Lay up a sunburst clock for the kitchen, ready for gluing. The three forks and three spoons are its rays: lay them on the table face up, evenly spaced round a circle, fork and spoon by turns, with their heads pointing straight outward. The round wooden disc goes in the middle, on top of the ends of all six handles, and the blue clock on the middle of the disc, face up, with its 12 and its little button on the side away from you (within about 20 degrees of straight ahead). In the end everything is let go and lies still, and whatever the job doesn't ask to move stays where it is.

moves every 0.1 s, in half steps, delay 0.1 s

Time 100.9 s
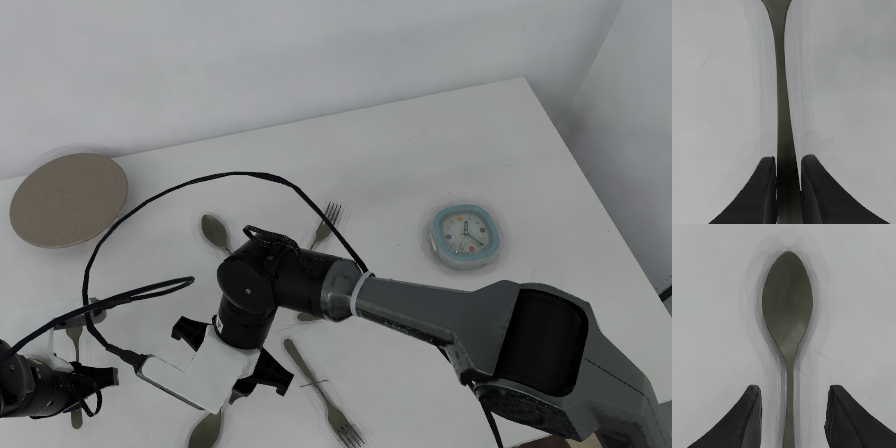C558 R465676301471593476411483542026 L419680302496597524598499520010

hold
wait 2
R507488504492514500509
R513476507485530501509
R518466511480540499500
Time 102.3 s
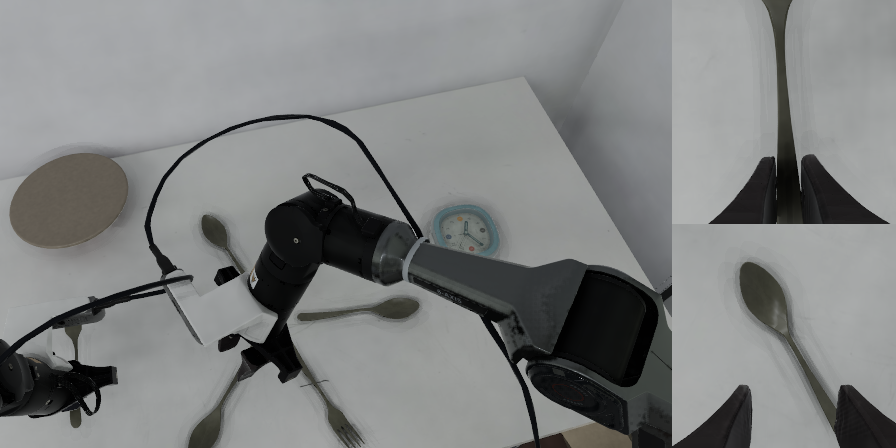C558 R471663306459587472447502585035 L419680302496597524598499520010

R520468501467542498500
R518470502467542498500
R518470502467542498500
R518472500466540498500
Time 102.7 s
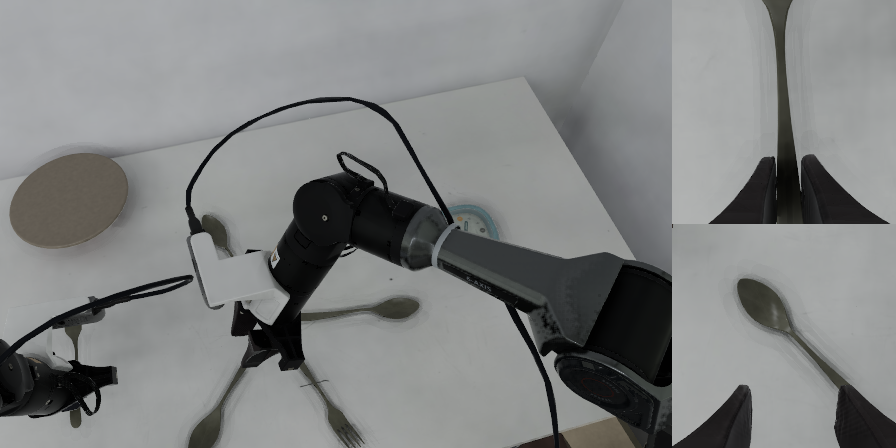C558 R475657308453583471469515594035 L419680302496597524598499520010

R518472500465540500500
R516472500465540500500 L520480503510490492491
R516472500465540500500 L537458507520480484491
R515472499463540499500 L551446509524474477491
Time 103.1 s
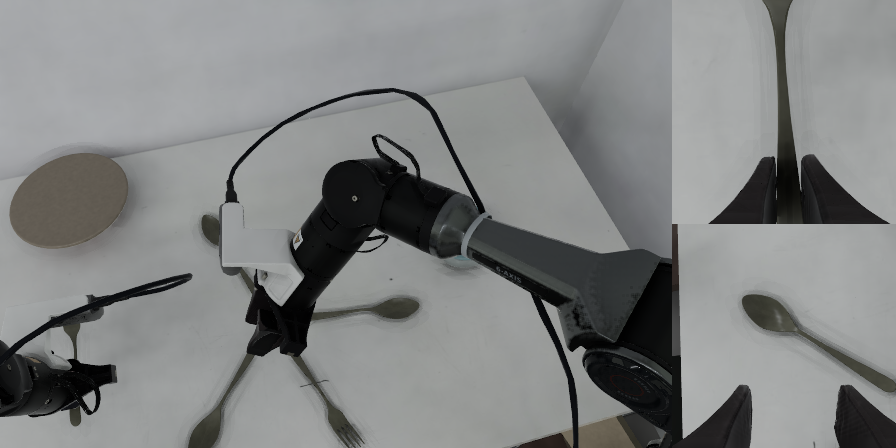C558 R478652310446579470494532595035 L420675303497595531596495526010

R514474501463538499500 L560446507524472471491
R514474501463538499500 L566450508523474466491
R516476502461538499500 L566450508523476465491
R516476502461538501500 L566452510522476462491
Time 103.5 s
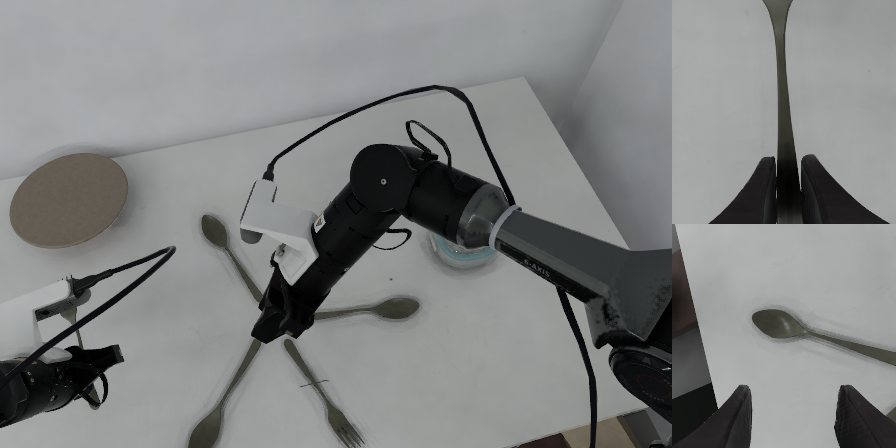C558 R481648312442576470512544589035 L428666305504590543590478537010

R514476501461538501500 L567452511520476460491
R514474501461536501500 L567452511519478457491
R512474501458536502500 L569452513517480455491
R514476501458536502500 L569454513515482454491
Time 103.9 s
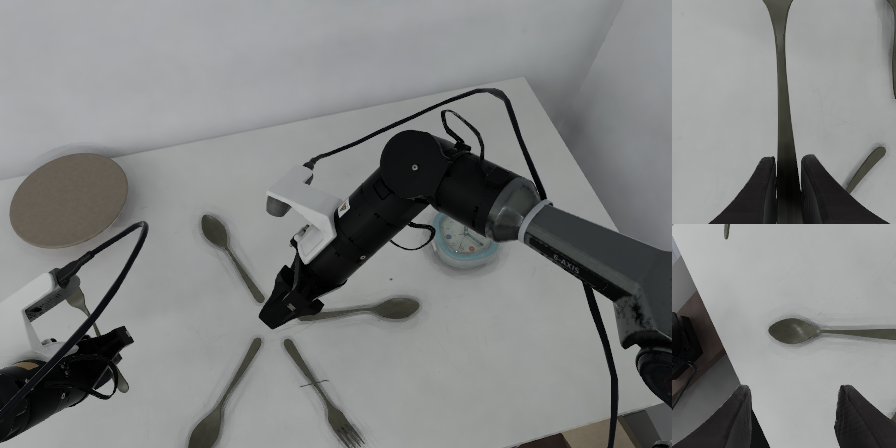C558 R485642314435570471533560573035 L439656307517581556577454544010

R512476501458536502500 L568454515514482452491
R512476501458536502500 L570454515511484449491
R512476503456534504500 L570452515509484449491
R512476503456534504500 L571452513507488448491
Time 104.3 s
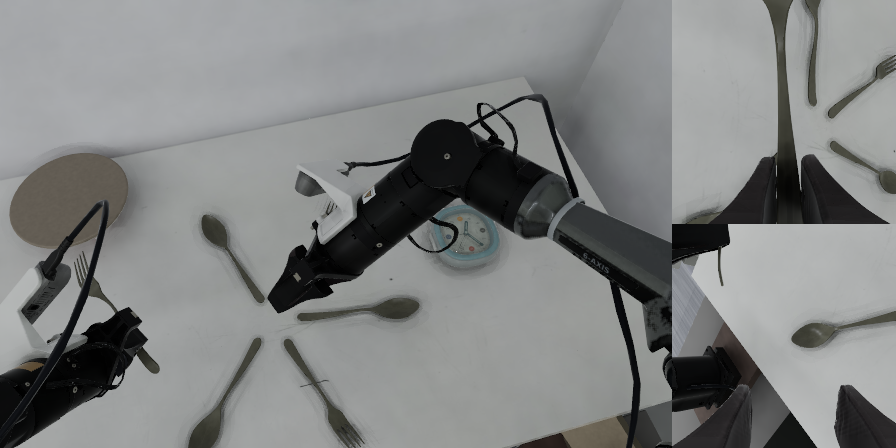C558 R488638315429565473546572552035 L448649308529572563559434547010

R512476503456534504500 L570450515505488446491
R512478503455534505500 L570448515503490445491
R511478505455532505500 L572444518501492445491
R511478505455532505500 L572444518499494444491
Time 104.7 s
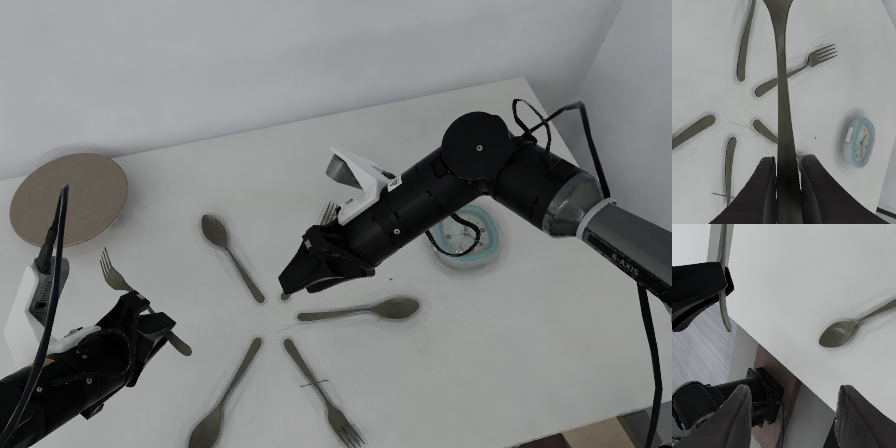C558 R491634317424560476554580528035 L458642310542562567538421549010

R511478505453532505500 L572442516498496442491
R511478505453530507500 L572446516496496441491
R511480507452530509500 L572446516494498441491
R511482507452530509500 L572450516490500442491
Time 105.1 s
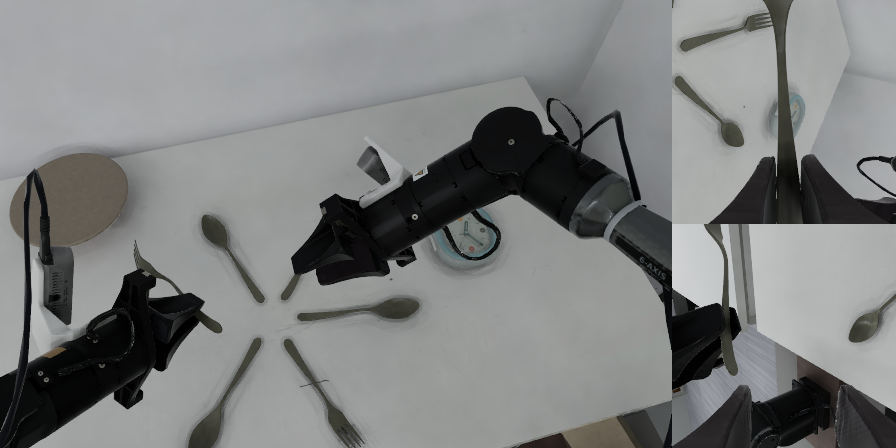C558 R494630319419555479555583504035 L466635312553551568518415550010

R509482506451530508500 L570452515488502441491
R509480506451528508500 L570452515483502442491
R511480507450528510500 L569452513483504442491
R511482507452526511500 L569454511481506442491
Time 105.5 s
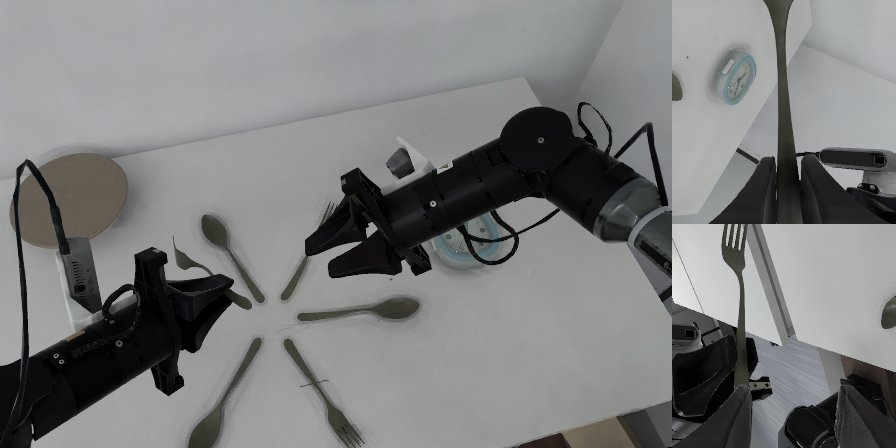C558 R497627320414549483552582476035 L474629314563541566495417555010

R509486506454524511500 L566458508483506444491
R503490503463516509500 L556464506486508455491
R501492502467514508500 L550464504487508460491
R501492502469512509500 L547466503486508464491
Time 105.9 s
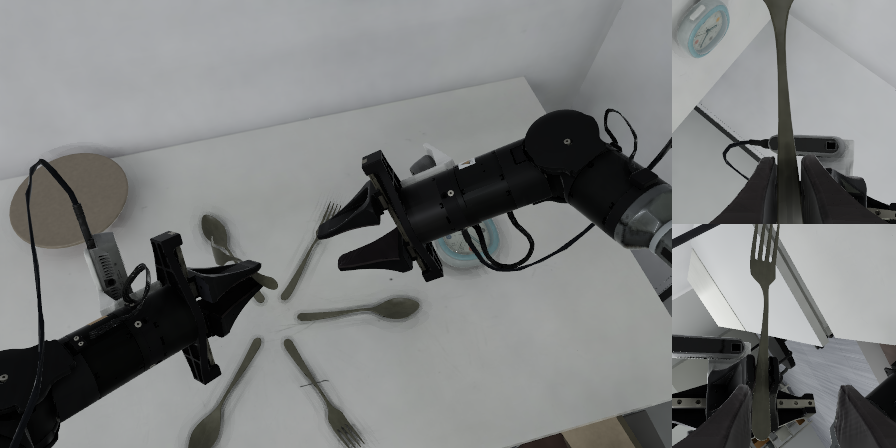C558 R499624322411544487546578457035 L481626316569533564480423561010

R500494502471510509500 L544468498488508464491
R499496504473508510500 L542470498490508467491
R498496501475508508500 L538470497491508469491
R500494502471510509500 L532474496494508476491
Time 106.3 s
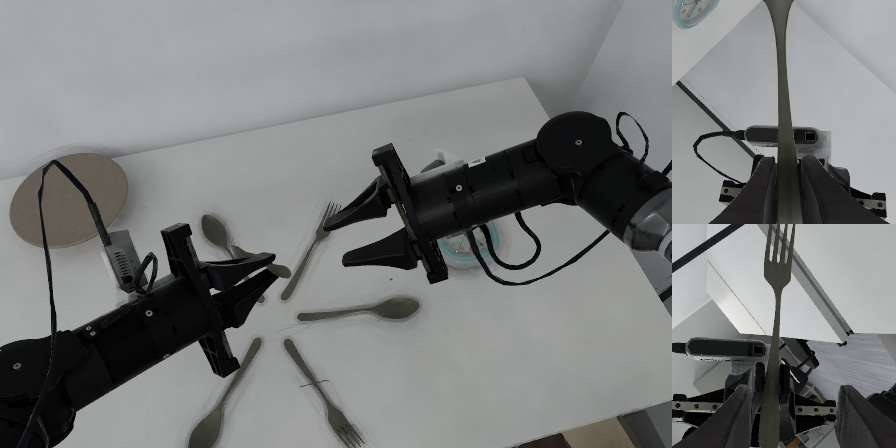C558 R500623322410542489541574447035 L485624317572529563473429565010

R503492505467512510500 L526476496495508480491
R504492507464514512500 L522478495498508483491
R499496504470510511500 L522478495498508483491
R496498501479504509500 L520480493498508483491
